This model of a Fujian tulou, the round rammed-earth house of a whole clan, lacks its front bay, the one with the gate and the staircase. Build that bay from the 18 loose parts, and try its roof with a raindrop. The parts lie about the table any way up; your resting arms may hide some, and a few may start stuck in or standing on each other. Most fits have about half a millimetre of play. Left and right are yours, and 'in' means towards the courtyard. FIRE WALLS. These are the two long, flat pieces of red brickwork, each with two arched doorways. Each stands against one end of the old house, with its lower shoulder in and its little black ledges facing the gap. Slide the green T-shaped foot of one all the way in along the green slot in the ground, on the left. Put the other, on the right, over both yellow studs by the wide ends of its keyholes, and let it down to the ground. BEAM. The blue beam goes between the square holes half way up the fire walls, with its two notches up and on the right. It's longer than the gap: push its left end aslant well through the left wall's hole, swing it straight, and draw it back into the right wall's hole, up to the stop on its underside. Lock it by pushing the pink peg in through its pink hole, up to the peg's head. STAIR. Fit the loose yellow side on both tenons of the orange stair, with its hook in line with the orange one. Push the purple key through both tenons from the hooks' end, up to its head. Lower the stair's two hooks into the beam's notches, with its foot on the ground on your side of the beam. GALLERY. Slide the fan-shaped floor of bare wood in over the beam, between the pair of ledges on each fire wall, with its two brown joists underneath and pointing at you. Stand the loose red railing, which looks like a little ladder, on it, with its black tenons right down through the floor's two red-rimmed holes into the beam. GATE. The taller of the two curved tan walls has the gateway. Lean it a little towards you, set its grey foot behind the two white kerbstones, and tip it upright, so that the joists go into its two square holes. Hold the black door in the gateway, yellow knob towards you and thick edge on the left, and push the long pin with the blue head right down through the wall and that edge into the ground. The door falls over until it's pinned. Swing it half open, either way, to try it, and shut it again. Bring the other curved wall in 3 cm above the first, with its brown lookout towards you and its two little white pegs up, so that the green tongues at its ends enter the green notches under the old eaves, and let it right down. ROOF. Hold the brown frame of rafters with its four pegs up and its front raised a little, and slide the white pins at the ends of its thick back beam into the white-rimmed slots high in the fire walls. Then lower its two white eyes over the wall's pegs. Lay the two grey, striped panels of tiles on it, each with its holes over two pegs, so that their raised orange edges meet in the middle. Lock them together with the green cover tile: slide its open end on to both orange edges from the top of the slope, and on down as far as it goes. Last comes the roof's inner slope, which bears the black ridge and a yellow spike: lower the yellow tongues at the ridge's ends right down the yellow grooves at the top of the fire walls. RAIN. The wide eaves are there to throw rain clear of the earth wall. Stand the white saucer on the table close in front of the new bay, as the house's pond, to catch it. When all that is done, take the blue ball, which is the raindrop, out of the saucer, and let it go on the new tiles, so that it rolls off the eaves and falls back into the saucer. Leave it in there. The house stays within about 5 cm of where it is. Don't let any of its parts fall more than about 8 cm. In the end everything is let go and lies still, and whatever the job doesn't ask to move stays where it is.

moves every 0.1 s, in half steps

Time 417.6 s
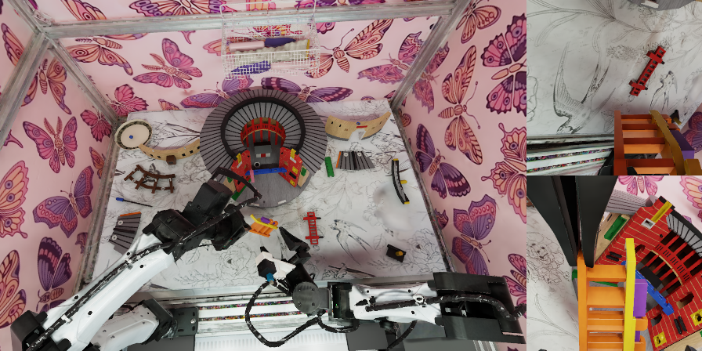C563 R502676293449517584564442550075 L487675299554582519565445553006

R491490495499496508500
R496494499
hold
hold
hold
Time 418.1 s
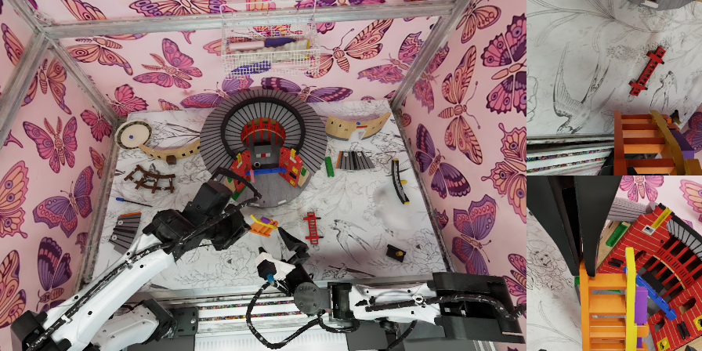C563 R501675293448516584565444551075 L487675299554582519565445553006

hold
R493498508501500503500
R485496516500498506500
R479500526
R477502534
R474498535
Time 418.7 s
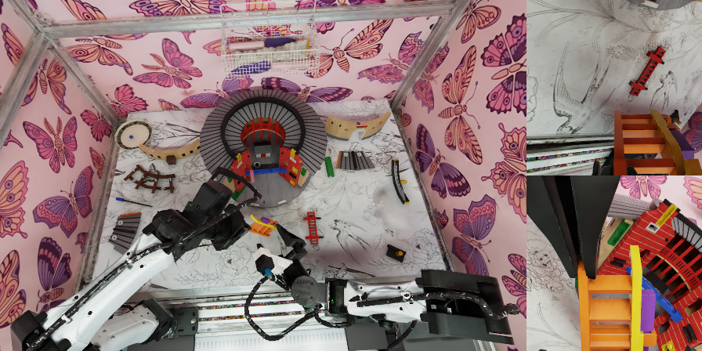C563 R499678296447517583565445552075 L487675299554582519565445553006

R472492530503498503500
R473488526
R475486521
R480488520
R482488519
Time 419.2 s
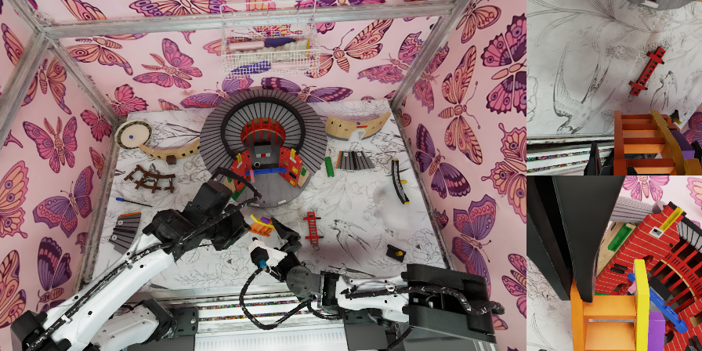C563 R496678300447516583565445552075 L487675299554582519565445553006

R483490517
R483492517
R484490515
R486490514
R489490511
